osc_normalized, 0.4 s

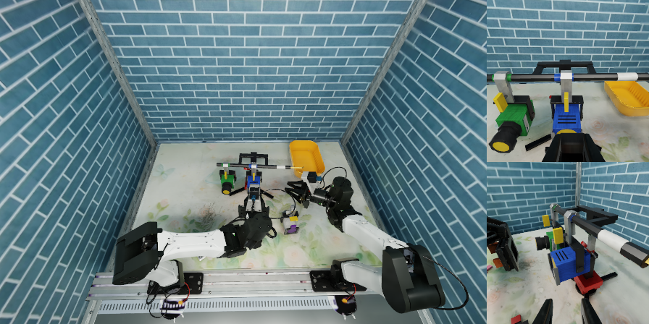R 292 -131 210, 44 89 -11, 90 -45 0, 27. L 249 8 241, 99 -10 -10, -10 -99 5, 21. Camera -127 61 877, 64 -2 -77, -2 -100 1

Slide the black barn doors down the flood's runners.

[0.000, 0.000, 0.000, 0.000, 0.000, 0.000, 0.42, 0.107, 0.010, -0.002, 0.003, -0.004, 0.007, 1.00]
